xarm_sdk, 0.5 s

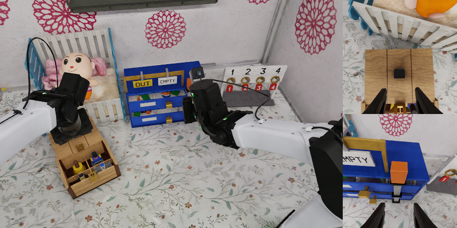R 418 -168 169, 89 -2 -45, 2 -100 7, 43. L 400 201 119, 46 17 -87, 34 -94 0, 43. Camera -119 2 745, 65 -12 -76, -18 -98 0
right.set_servo_cartesian([418.2, -168.4, 168.8, 170.9, -62.8, 9.0])
right.set_gripper_position(398)
left.set_servo_cartesian([399.6, 201.3, 119.4, 179.9, -29.2, 20.2])
left.set_gripper_position(400)

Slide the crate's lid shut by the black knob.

right.set_servo_cartesian([421.6, -165.6, 196.1, 177.9, -68.5, 1.5])
right.set_gripper_position(407)
left.set_servo_cartesian([404.7, 204.2, 116.7, 179.9, -29.7, 20.6])
left.set_gripper_position(404)
